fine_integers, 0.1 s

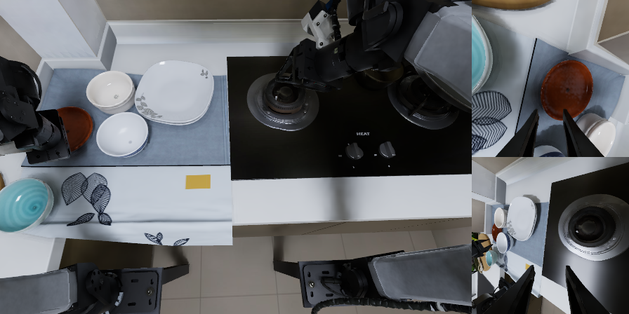R 387 -129 174, 36 48 -80, 11 -87 -48, 46. L 311 391 64, 27 38 -88, 90 22 37, 37. Camera 61 -1 543, 39 -3 -92, -4 -100 2
38723,-12926,17380,-25789,-223,-5242,4564,31104,39125,6366,-17997,-24498,-7601,3708

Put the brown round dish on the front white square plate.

37922,-12885,16780,-25650,1286,-4143,4644,31754,39340,5902,-17014,-25707,-7944,3778
